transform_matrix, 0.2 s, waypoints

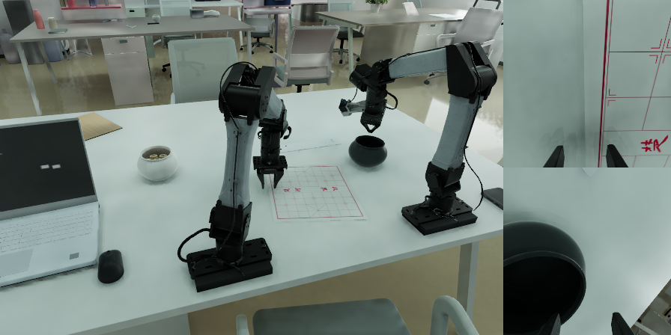R 350 -304 137, 32 -33 -89, 63 -62 46, 42. L 263 113 22, -1 0 -100, -25 -97 0, 35. Camera -555 434 631, 81 -26 -53, -30 -95 1
right matrix: 0.704 0.633 0.322 0.350 0.710 -0.620 -0.335 -0.304 -0.012 0.465 -0.885 0.137; gripper: 0.042
left matrix: 0.968 -0.251 -0.006 0.263 -0.251 -0.968 0.000 0.113 -0.006 0.002 -1.000 0.022; gripper: 0.035

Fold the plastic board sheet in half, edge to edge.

right gripper: 0.043
left matrix: 0.969 -0.247 -0.009 0.260 -0.247 -0.969 0.003 0.115 -0.010 -0.001 -1.000 0.006; gripper: 0.034
